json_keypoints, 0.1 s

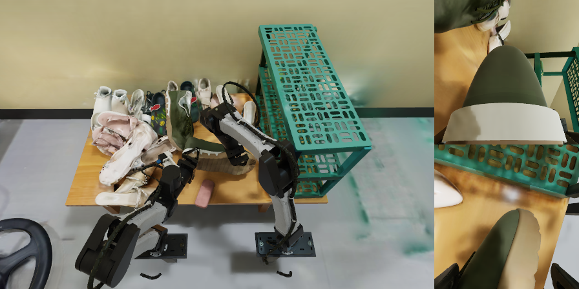R 305 -72 151, 3 -40 -92, -96 -27 9, 93. L 298 97 143, 88 -41 -24, 17 -20 96, 79. Camera -149 26 953, 53 -1 -85, -1 -100 1
{"right": {"points": [302.0, -24.6, 261.4, 359.6, -57.3, 146.5, 251.0, -87.5, 156.3]}, "left": {"points": [191.9, 146.4, 171.7, 306.0, 87.4, 190.7, 289.1, 107.4, 95.0]}}

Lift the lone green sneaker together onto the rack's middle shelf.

{"right": {"points": [289.1, -21.3, 318.8, 360.9, -42.5, 209.2, 251.4, -70.2, 201.4]}, "left": {"points": [192.7, 146.4, 175.0, 304.5, 93.8, 177.4, 295.6, 105.0, 120.6]}}
